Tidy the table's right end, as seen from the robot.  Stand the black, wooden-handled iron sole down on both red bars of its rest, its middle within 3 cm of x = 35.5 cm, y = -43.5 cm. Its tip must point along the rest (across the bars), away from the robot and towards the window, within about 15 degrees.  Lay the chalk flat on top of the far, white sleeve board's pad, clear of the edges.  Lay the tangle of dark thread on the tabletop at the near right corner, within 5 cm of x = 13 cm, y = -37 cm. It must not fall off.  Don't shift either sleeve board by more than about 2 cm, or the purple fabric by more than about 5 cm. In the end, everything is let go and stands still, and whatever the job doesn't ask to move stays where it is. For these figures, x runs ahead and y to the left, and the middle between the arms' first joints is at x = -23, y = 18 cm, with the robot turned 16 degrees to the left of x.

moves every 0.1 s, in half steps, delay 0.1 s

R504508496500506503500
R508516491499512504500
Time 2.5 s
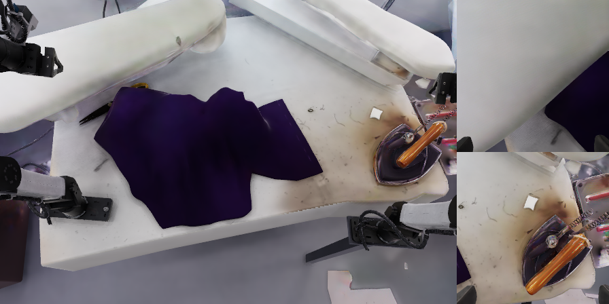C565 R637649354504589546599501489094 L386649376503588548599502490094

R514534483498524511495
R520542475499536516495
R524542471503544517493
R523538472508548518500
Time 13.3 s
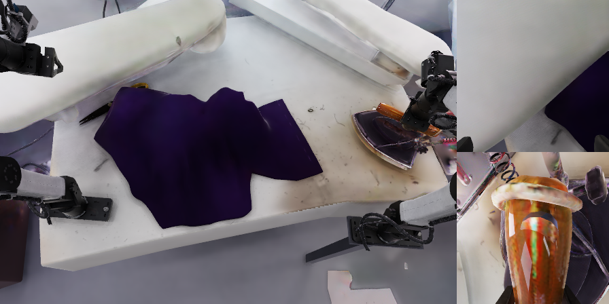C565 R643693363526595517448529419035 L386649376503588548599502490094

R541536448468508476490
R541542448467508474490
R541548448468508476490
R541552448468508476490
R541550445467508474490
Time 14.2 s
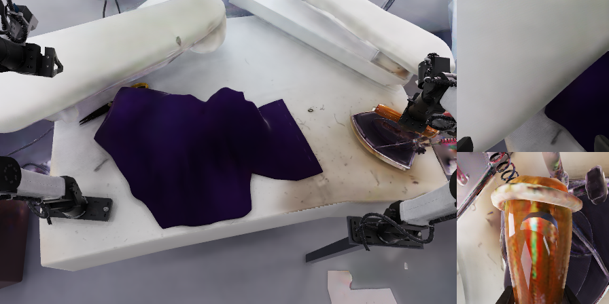C565 R643695364527595517449529419035 L386649376503588548599502490094

R540544442468508476490
R540544442468508476490
R540544442468508476490
R540546442468508476490
R538542442468508476490
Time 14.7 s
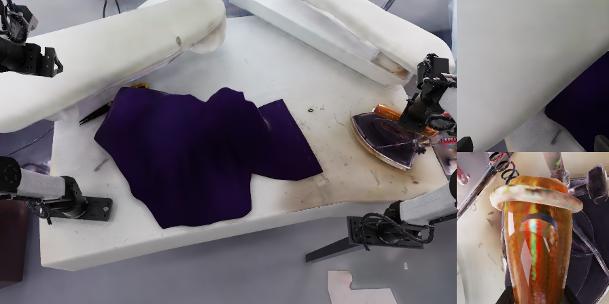C565 R644697364530594517450530419035 L386649376503588548599502490094

R532534445470506480490
R525526450473506485490
R522526450471504487490
R522524450473504488490
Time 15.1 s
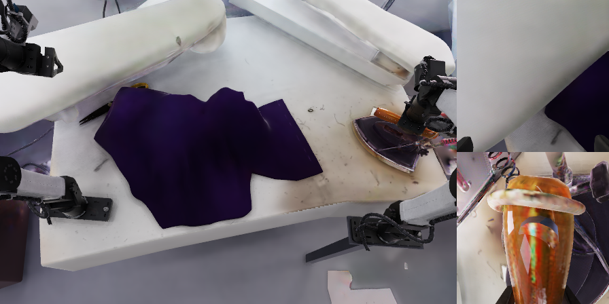C565 R645698363532593516450531419036 L386649376503588548599502490094

R515518470474504487533
R507514487474504487533
R497496489476504488528
R476468491483500498500
R454428485487498505500
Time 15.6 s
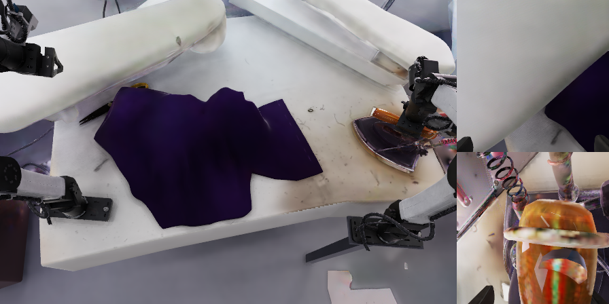C565 R646697365540591510449531420066 L386649376503588548599502490094

R443408477486496509500
R456412465494492521500
R473426458501490534500
R484450438503484547500
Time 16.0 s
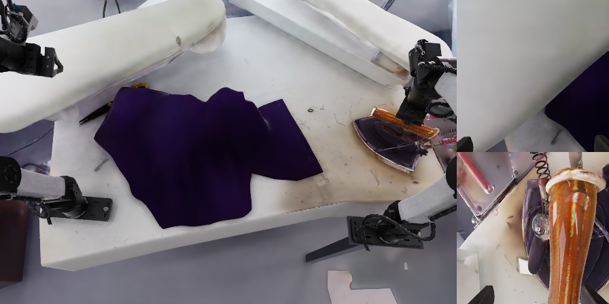C565 R643686367537592515449534421067 L386649376503588548599502490094

R488458440509478555500
R481462447513472559505
R470472453515466560505
R459482462512464555500
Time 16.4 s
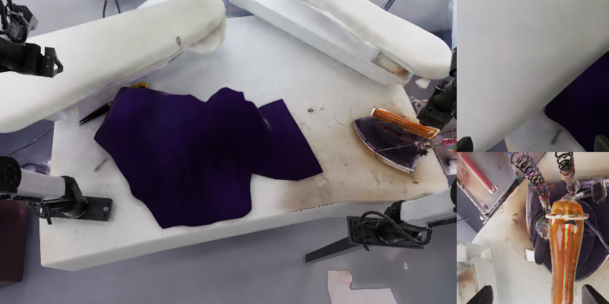C565 R651677361518595527444533424071 L386649376503588548599502490094

R451488468509464549500
R444494475503446532500
R444496478499428516500
R446496479497396497500
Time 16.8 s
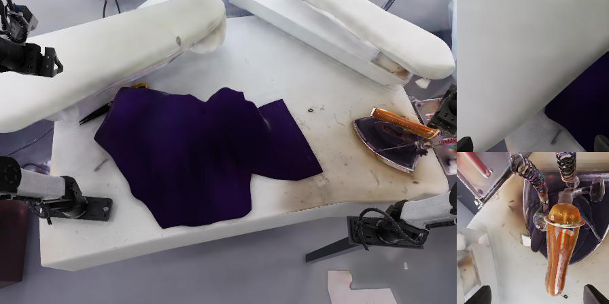C565 R650677360506595531458531415071 L386649376503588548599502490094

R451496479497372483500
R454496479498352473500
R457496479497342468500
R458496477497336465500
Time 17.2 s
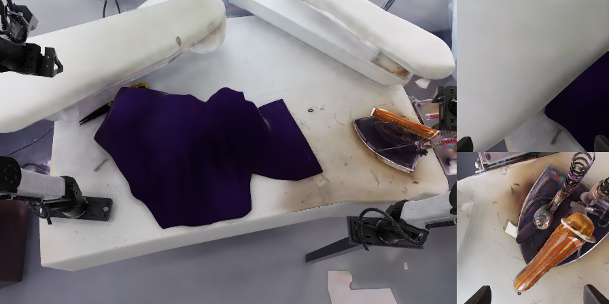C565 R649677360505595532512531406071 L386649376503588548599502490094

R458496477497332465500
R458496477496330463500
R458496477497330462500
R460494479499330463500
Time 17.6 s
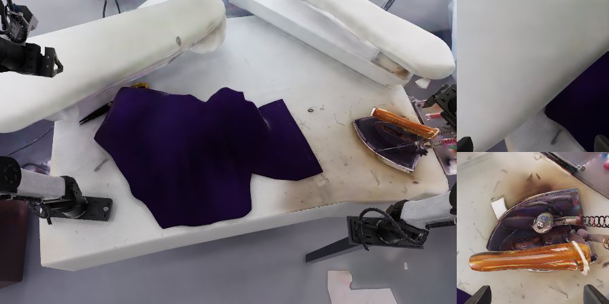C565 R648677359504595531579516441071 L386649376503588548599502490094

R461494480499330463500
R460494482499330463500
R460494482499330463500
R460494482497334465500
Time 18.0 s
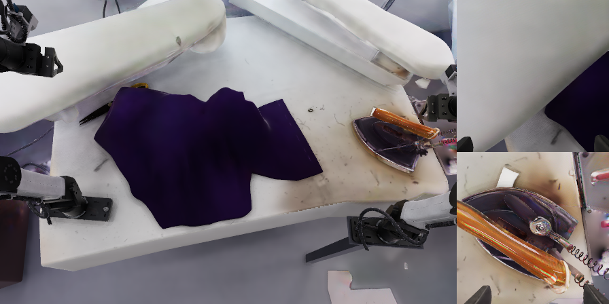C565 R649678358504595531599492512071 L386649376503588548599502490094

R460494482499340466500
R460494482499362475500
R460494482499382480500
R460494482500418494500
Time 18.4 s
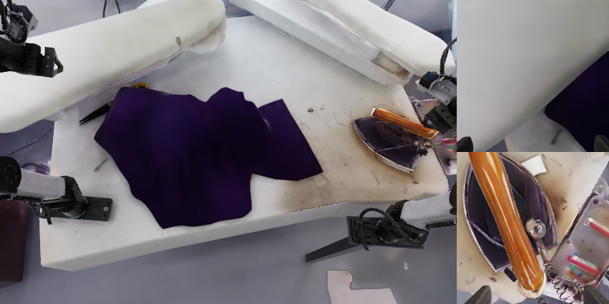C565 R649678358504595531565474572071 L386649376503588548599502490094

R460494482500446503500
R460494482499466510500
R460494482500478514500
R460494482499484516500
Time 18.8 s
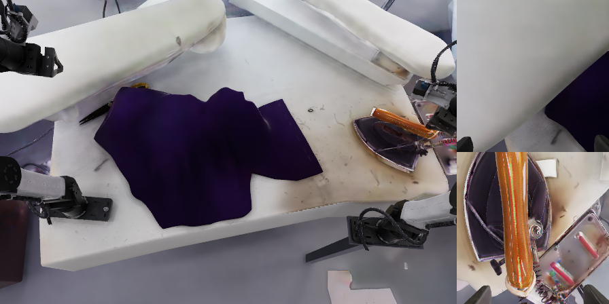C565 R649678357504595531553472580071 L386649376503588548599502490094

R460494482501486517500
R461496486501488517500
R467500488499492516500
R476502494498496514500
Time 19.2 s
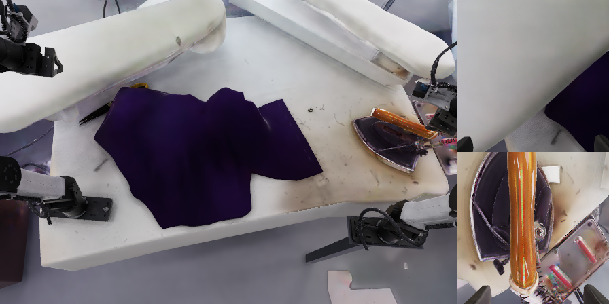C565 R646676356500595532550472582071 L386649376503588548599502490094

R483504498499498510500
R492502500500500506500
R497502503
hold
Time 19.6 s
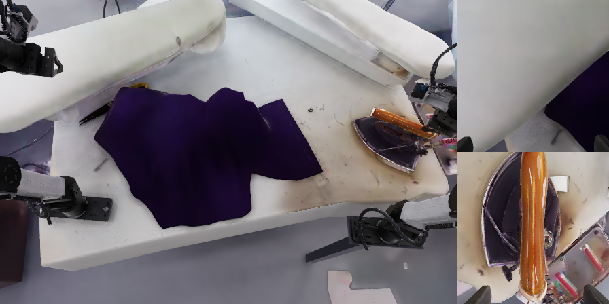C565 R644677355496595531550475583071 L386649376503588548599502490094

hold
hold
R500514506
R498528511
R494552521
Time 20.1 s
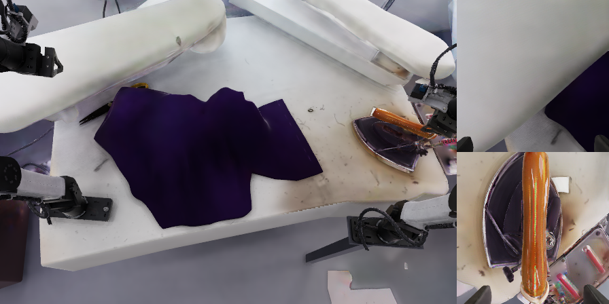C565 R643680354494596528551479583071 L386649376503588548599502490094

R494564538503504497500
R499550542507504496500
R500554552508504494500
R505566556507506493500
